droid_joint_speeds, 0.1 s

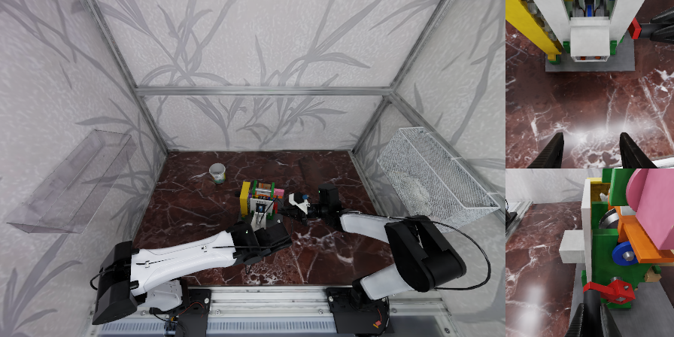R joints 16 92 35 17 -59 -35, 287 -73 118, 16 93 -33, 99 -17 0, 16. L joints -70 84 66 -56 -25 -56, 173 41 156, 49 -9 -87, -18 -98 0, 53. Camera -51 61 800, 64 -1 -77, -1 -100 0

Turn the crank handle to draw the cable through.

[-0.02, 0.02, 0.17, -0.25, 0.01, -0.03, 1.00, 0.00, 0.00, 0.00, 0.00, 0.00, 0.00, 0.43]
